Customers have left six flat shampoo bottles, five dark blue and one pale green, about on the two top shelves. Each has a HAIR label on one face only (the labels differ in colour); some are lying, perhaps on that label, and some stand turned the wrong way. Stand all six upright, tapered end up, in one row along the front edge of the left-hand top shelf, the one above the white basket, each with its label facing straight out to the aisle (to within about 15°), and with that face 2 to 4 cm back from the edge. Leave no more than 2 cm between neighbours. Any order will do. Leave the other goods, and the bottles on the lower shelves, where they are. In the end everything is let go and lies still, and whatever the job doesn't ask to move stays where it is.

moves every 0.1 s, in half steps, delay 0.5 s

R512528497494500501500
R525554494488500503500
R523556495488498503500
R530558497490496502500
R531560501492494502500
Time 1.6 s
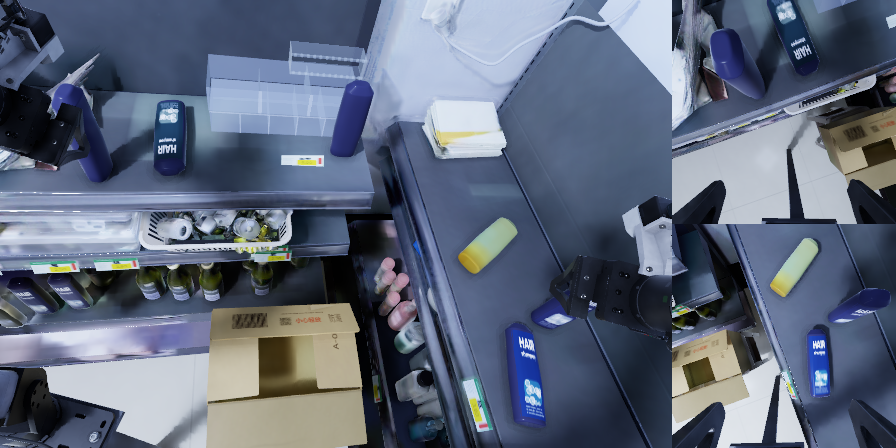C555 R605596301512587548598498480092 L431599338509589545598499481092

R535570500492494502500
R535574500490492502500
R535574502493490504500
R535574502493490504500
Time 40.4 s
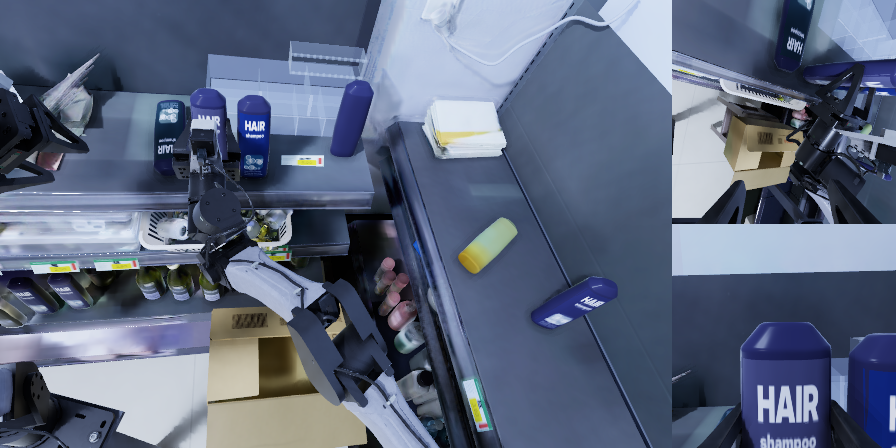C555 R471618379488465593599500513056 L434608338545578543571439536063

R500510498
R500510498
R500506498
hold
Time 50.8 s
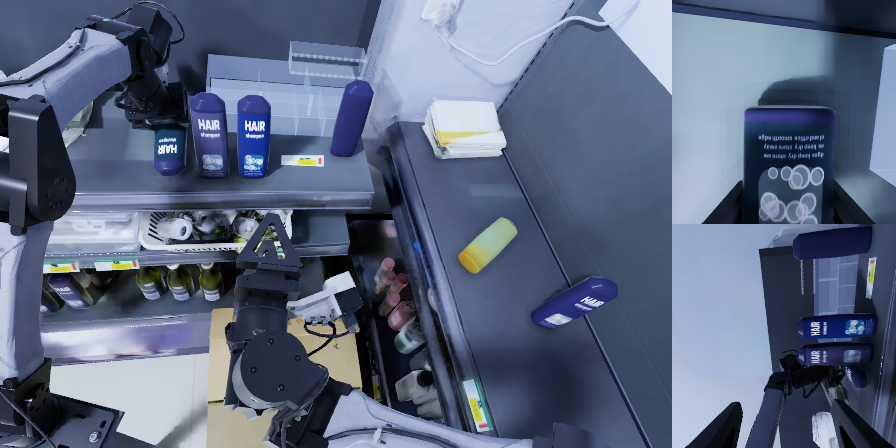C555 R503602317499495600494600505066 L446649403508593536597484520057

R497494507 L448384450508498488490
L444364443515496486490
L462368451518500490490
L473370445522500487490
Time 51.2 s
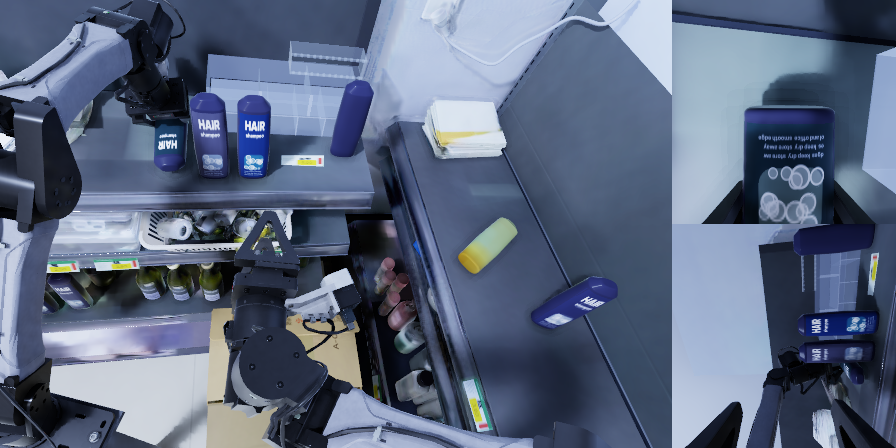C555 R501601318498494600493600506066 L446646403508593535597484521057

L485376442523500484490
L486382429523498482490
L493370436532490480490
L505358443540484478490
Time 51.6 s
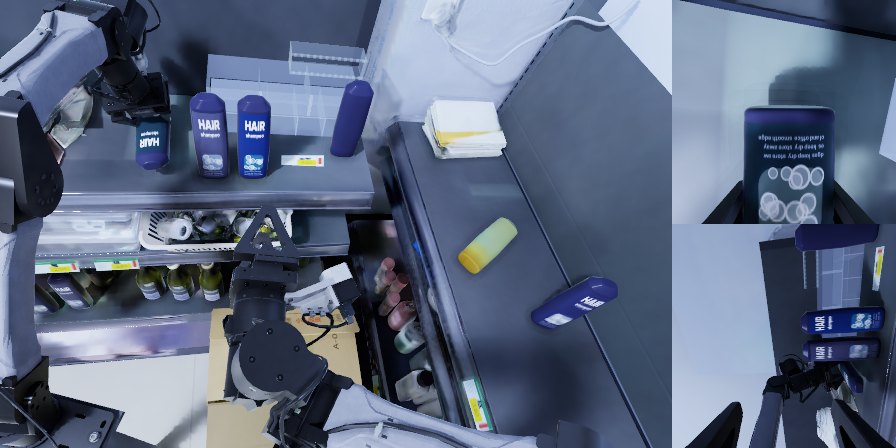C555 R501600319497494600492600505066 L436641397510594533595481526057

L528354452546480475490
L544356461547476473490
L556366469549472470490
L569372470548472468490
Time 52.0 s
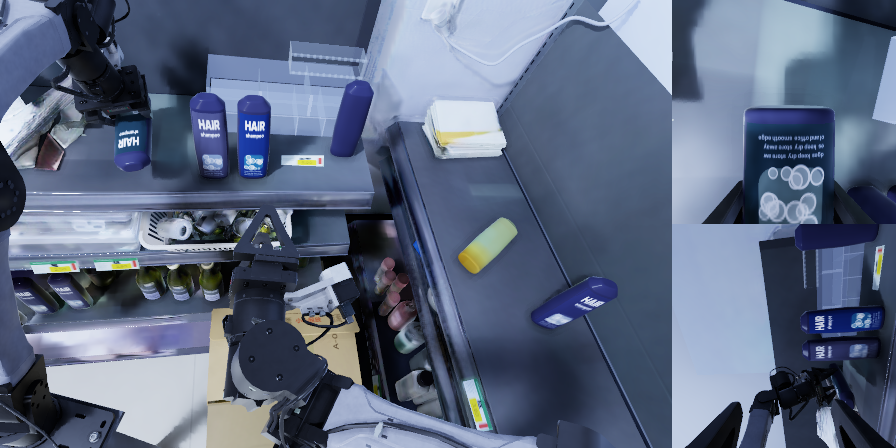C555 R501600319497494600492600505066 L433633387513593533593476529057

L569376468552470468490
L560376468556468467490
L552376468560464466490
L549376472563462463490
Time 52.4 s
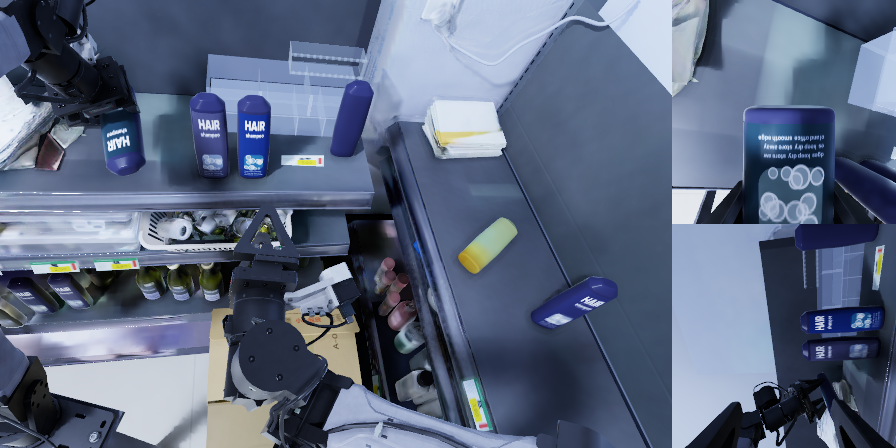C555 R501600319497494600492600505066 L436622378516588545586465536057

L550380478567462460490
L549386482571462459490
L549388489572462457490
L550386493575462452490
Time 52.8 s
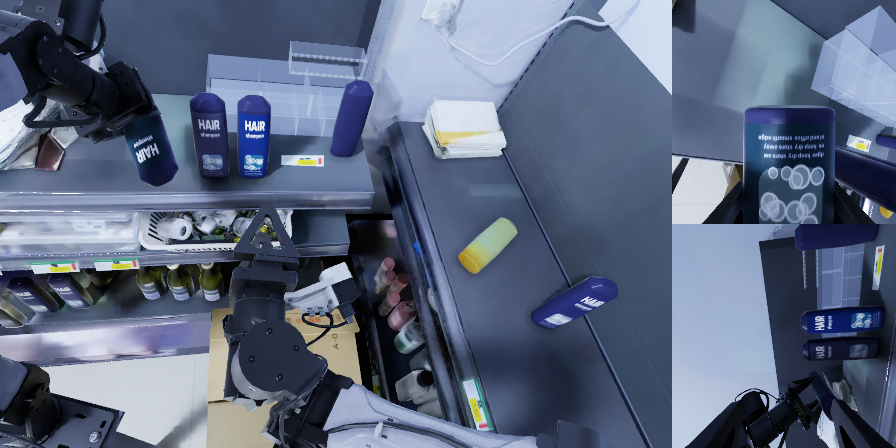C555 R501600319497494600492600505066 L448616369521580557577451541057

L547380497576464448490
L544374496579464443490
L540368495578464439490
L539364491580464436490
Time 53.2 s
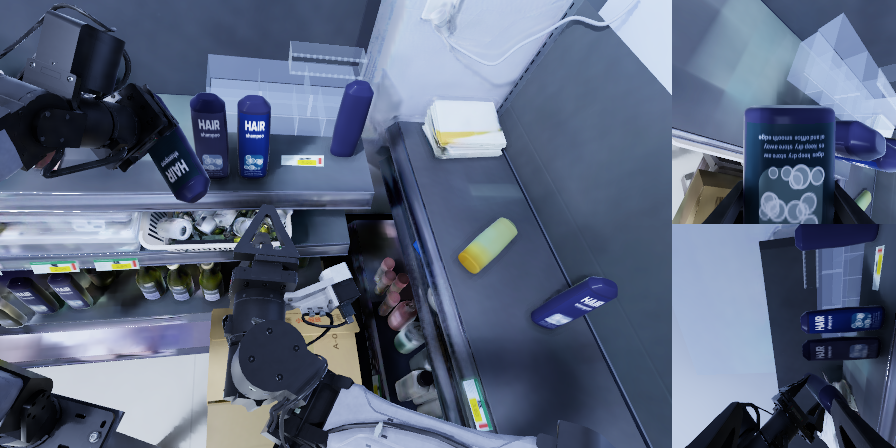C555 R501600319497494600492600505066 L459614360521567571565436541057

L532360487579466433490
L523360484575468432490
L507358486567470435490
L497358486560472439490
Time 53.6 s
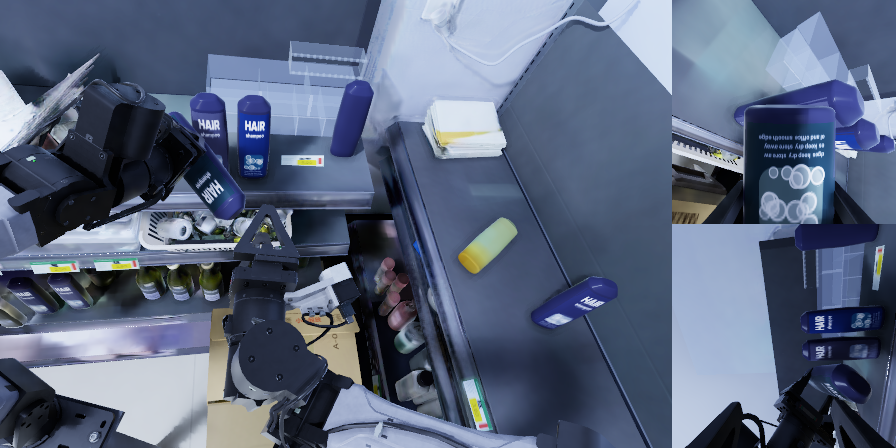C555 R501600319497494600492600505066 L470616355522551583553422533057

L491368488553476443490
L489384486543480447490
L486400485538482452490
L489408486533484457490
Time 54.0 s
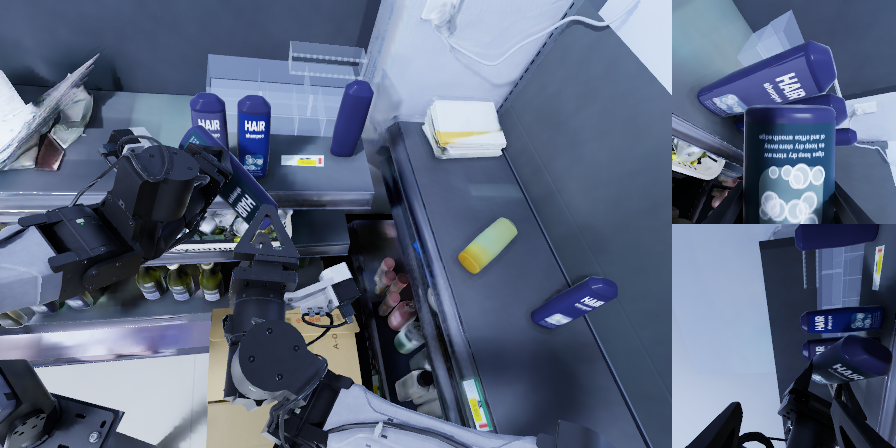C555 R501600319497494600492600505066 L480614351522530593539410520057

L489416486532486460490
L491422486530488460490
L489426486528488461490
L487428489524490464490
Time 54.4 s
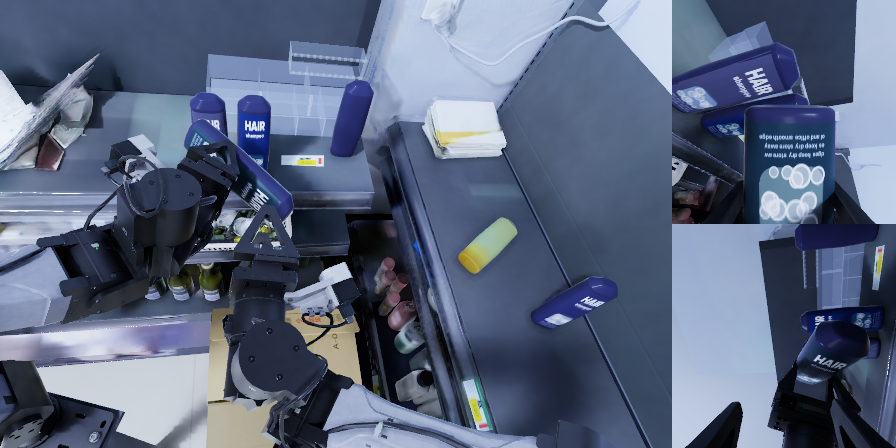C555 R501600319497494600492600505066 L482608349520515597527404509057

L482426492523490466490
L480428494521490468490
L480432494520492471490
L482436494518494473490
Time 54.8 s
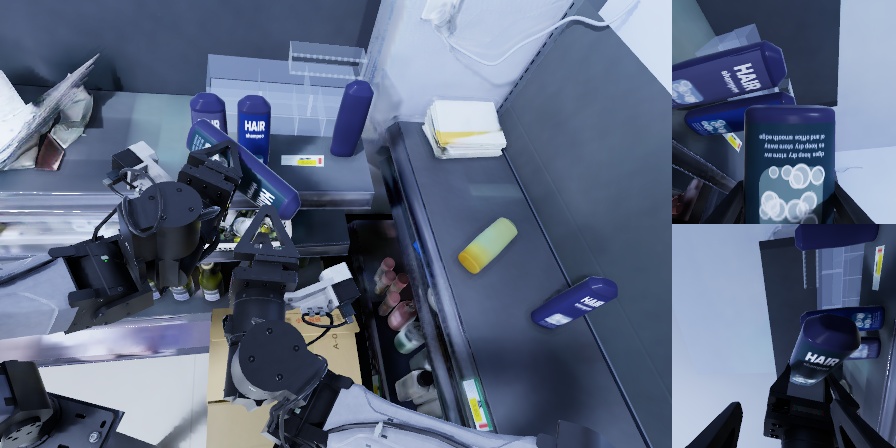C555 R501600319497494600492600505066 L484607348518509598522402504057

L482440494517494474490
L484442493515494476490
L486446493514496478490
L488454494512498481490
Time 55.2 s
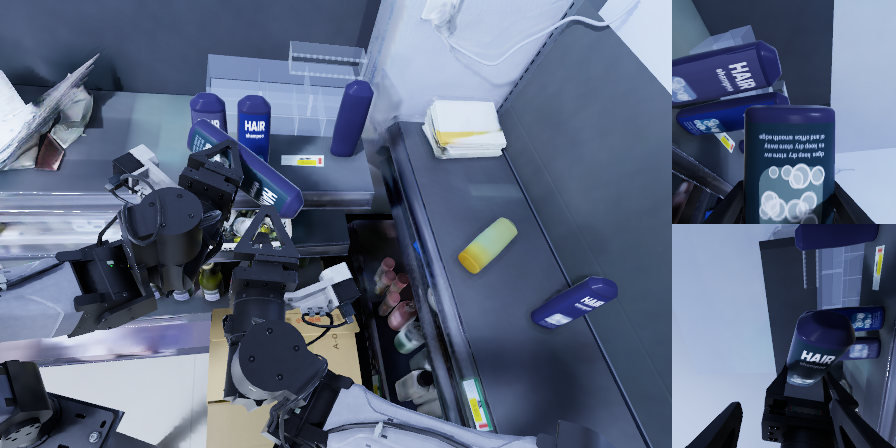C555 R501600319497494600492600506066 L484605348517506598519402502057

L493462495511500485490
L497476497506502490490
L502492500
L502502502
